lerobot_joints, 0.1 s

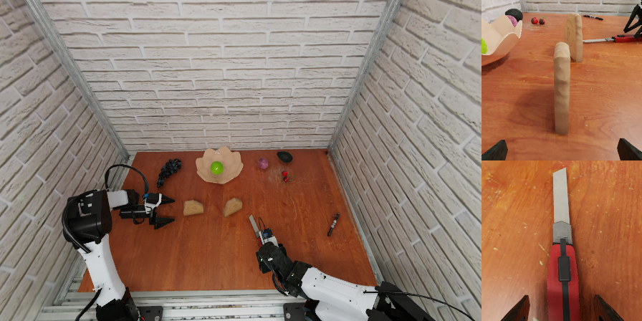R joints 48 61 12 -2 20 23, 207 -161 30, 65 21 -73, 30 -95 0, 56. L joints 14 129 76 -53 74 107, 376 233 54, 16 -95 -27, -98 -17 1, 91. Camera -74 -63 870, 67 -1 -74, -2 -100 -1
{"right_j1.pos": 47.9, "right_j2.pos": 60.5, "right_j3.pos": 12.2, "right_j4.pos": -2.4, "right_j5.pos": 20.0, "right_j6.pos": 22.9, "right_grip.pos": 61, "left_j1.pos": 14.1, "left_j2.pos": 129.4, "left_j3.pos": 76.0, "left_j4.pos": -53.5, "left_j5.pos": 73.6, "left_j6.pos": 106.6, "left_grip.pos": 99}

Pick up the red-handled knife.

{"right_j1.pos": 47.1, "right_j2.pos": 64.2, "right_j3.pos": 10.3, "right_j4.pos": 4.7, "right_j5.pos": 19.8, "right_j6.pos": 21.9, "right_grip.pos": 60, "left_j1.pos": 14.1, "left_j2.pos": 129.4, "left_j3.pos": 76.0, "left_j4.pos": -53.3, "left_j5.pos": 73.6, "left_j6.pos": 106.6, "left_grip.pos": 100}
